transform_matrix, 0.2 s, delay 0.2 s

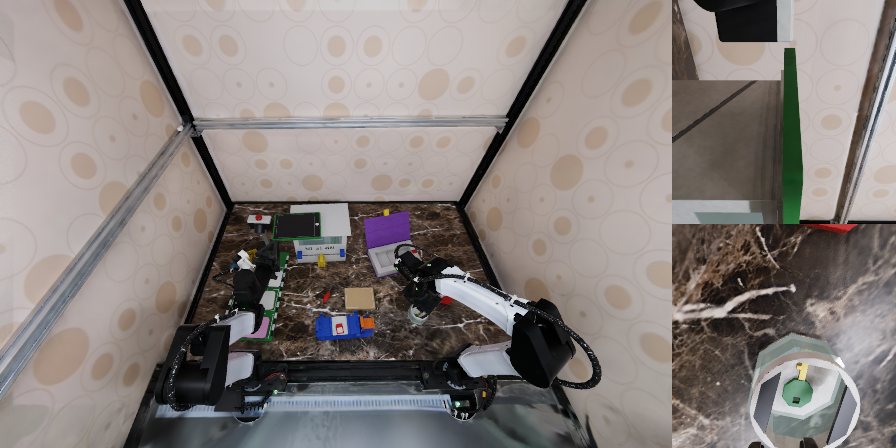R 197 -221 84, 10 -18 -98, -76 -65 4, 17. L 349 260 192, 97 -24 0, 0 1 100, 46. Camera -130 60 887, 64 -1 -76, -1 -100 0
right matrix: 0.645 -0.758 0.095 0.197 -0.738 -0.651 -0.178 -0.221 0.197 0.045 -0.979 0.084; gripper: 0.017
left matrix: 0.240 0.002 0.971 0.349 0.971 0.006 -0.240 0.260 -0.006 1.000 -0.001 0.192; gripper: 0.046

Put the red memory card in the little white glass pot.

right matrix: 0.883 -0.460 0.095 0.203 -0.446 -0.884 -0.142 -0.185 0.150 0.083 -0.985 0.093; gripper: 0.043
left matrix: 0.240 0.002 0.971 0.349 0.971 0.008 -0.240 0.260 -0.008 1.000 0.000 0.192; gripper: 0.045
